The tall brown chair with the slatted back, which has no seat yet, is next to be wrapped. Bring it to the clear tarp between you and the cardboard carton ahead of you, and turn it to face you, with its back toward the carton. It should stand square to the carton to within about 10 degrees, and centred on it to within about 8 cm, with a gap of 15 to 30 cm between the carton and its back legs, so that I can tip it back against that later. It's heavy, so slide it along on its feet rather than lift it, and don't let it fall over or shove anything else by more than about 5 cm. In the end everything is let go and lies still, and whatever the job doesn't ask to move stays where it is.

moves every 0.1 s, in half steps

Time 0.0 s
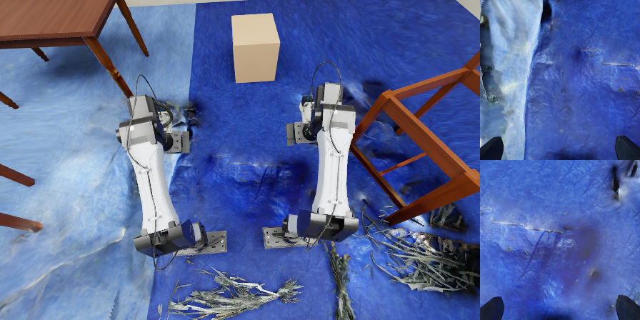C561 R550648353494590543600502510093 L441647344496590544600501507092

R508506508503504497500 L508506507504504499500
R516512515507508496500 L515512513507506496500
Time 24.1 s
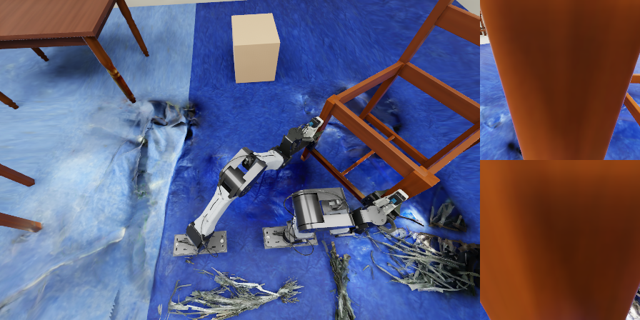C561 R633677312584502554554498416050 L583680387580505559559500419028

R410500610505438503490 L386480552503452495490
R408500610505438503490 L382480551503450495490
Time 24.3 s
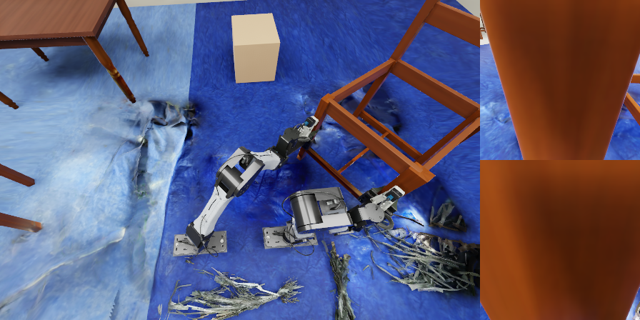C561 R631677315582503558558498418050 L578680389578505563563500422028

R405500609505438503490 L380482549503450495490
R403500609505438503490 L377480547503450495490
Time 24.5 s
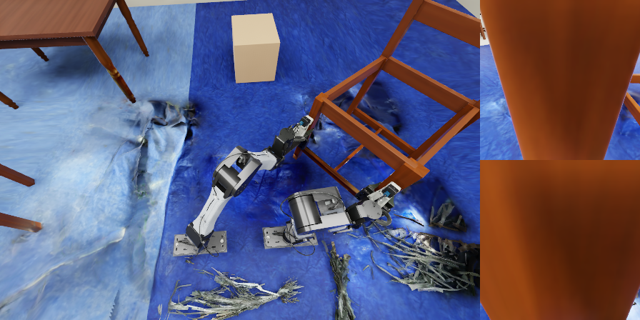C561 R629677319579503561561498421050 L572680390575505566566500425028

R403500607505438503490 L375480546503448495490
R400500606505438503490 L375480544503448497490
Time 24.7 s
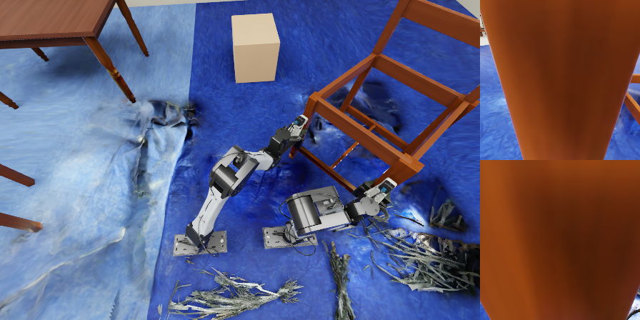C561 R627677323576502565565498424050 L567680391571505570570500428028

R398500604505438503490 L374480542503448497490
R398500602505438505490 L372480541503448497490
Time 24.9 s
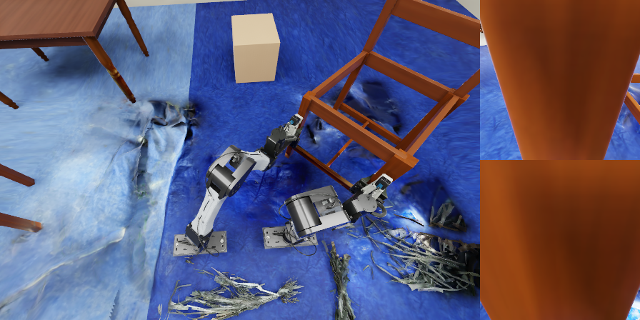C561 R625677327573502568568498427050 L561680393568506573573500432028

R395500601505438505490 L371480537505448495490
R393500599505438505490 L368480535505448495490
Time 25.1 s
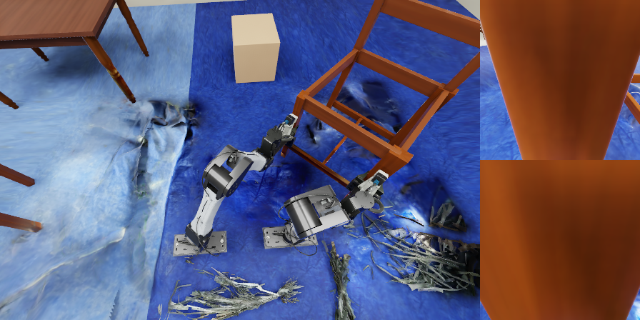C561 R622677331570503571572498430050 L556680394564506576577500436028

R392500597505438505490 L368480531505448497490
R392500593505438505490 L369478529505448497490
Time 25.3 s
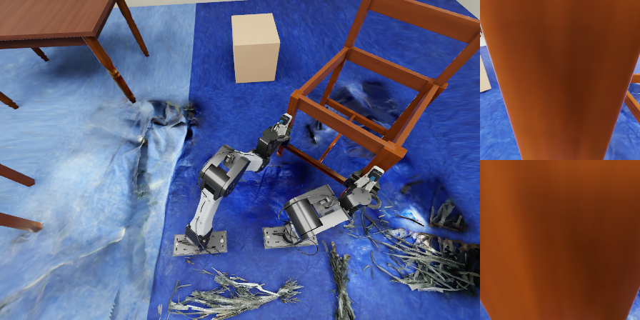C561 R619677335566502575575497434050 L550680395560506579580500439028

R391500592505438505490 L369478527505448497490
R389500590505438505490 L368478523505448497490
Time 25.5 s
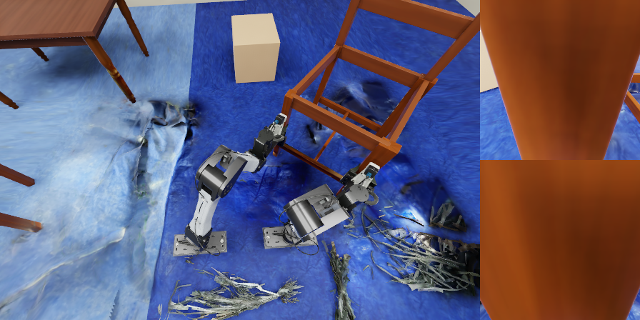C561 R616677339563502578578497437050 L545680395557506582582500443028

R389500590503436505490 L365478521505448497490
R386500588503436505490 L365478518507446496490
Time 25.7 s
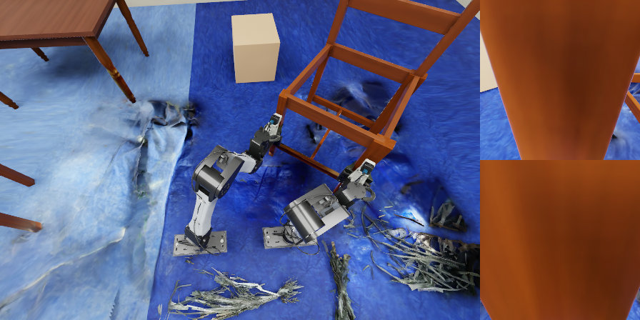C561 R614677342560502580580497440050 L540680395554507584584500446028

R386500587503436505490 L364476514507446496490
R384500587503436505490 L363478512507446496490
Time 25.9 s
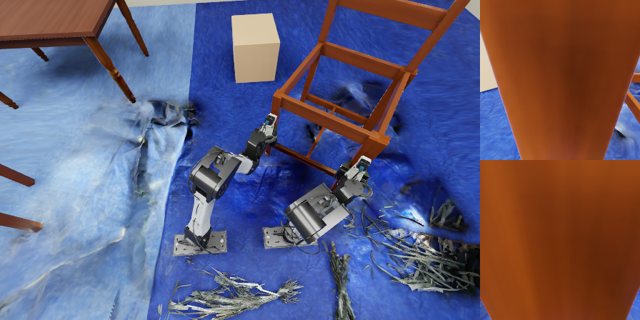C561 R610677346555502583583497445050 L534680395548506587587500451028

R384500585503436505490 L362478508507446496490
R383500583503434505490 L362478504507446496490
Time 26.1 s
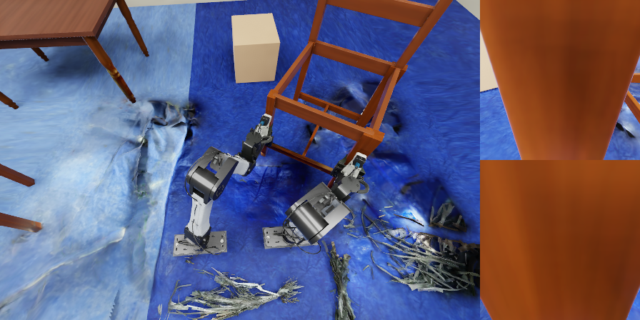C561 R607677350551502586586497449050 L528680395544506590590500456028

R383500581503434505490 L363478501508444498490
R380500580502434508490 L362476498508444498490
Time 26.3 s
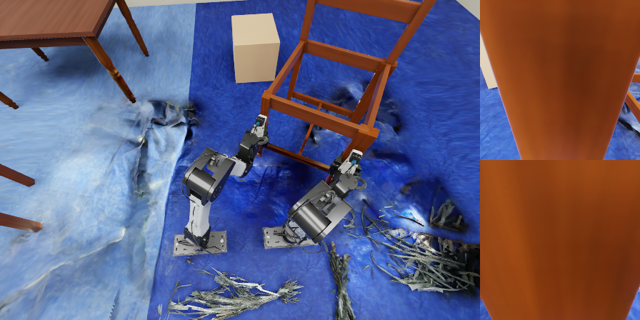C561 R604677354547502588588497453050 L522680395539507592592500461028

R378500578502434508490 L361476494508444498490
R377500576502434508490 L361476490508444498490
